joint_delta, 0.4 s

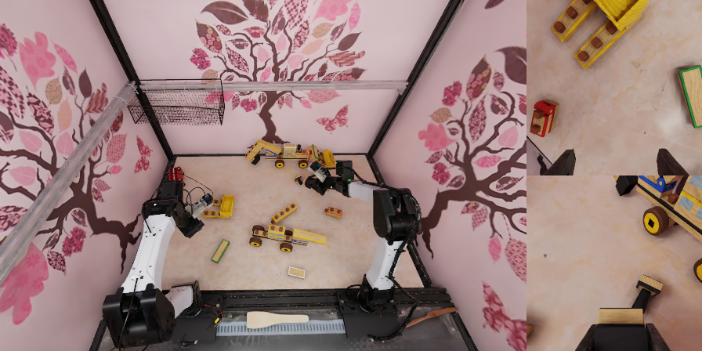R joints 4 115 70 1 -39 -36, 486 -167 97, 52 67 -53, 81 -57 8, 31. L joints 7 67 58 -61 6 52, 251 316 160, 34 -6 -94, -70 -69 -21, 59. Camera -123 63 887, 63 -1 -77, -2 -100 0

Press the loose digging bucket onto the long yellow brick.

R573468598229669370487 L500500500500500500501
